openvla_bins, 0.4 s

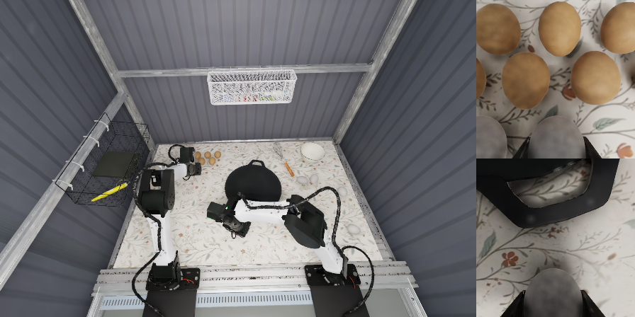R 5 311 863, 12 52 85, 87 35 -34, 43. L -242 60 1084, 1 6 100, 100 -2 -1, 41. Camera 890, -2 -64 -77

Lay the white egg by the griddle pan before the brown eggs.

128 128 128 128 128 128 156 128 128 128 128 128 128 153
